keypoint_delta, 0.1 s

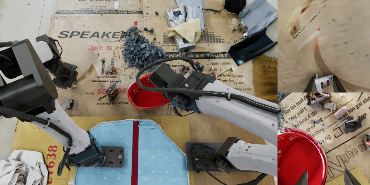R 112 617 224, 12 92 38, 83 12 -54, 49. L -319 703 310, 0 100 1, 31 -1 95, 25. Camera 716, -5 94 35, 100 5 0

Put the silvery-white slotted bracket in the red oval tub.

R542465529462501493497503510 L501497497496500474511499521
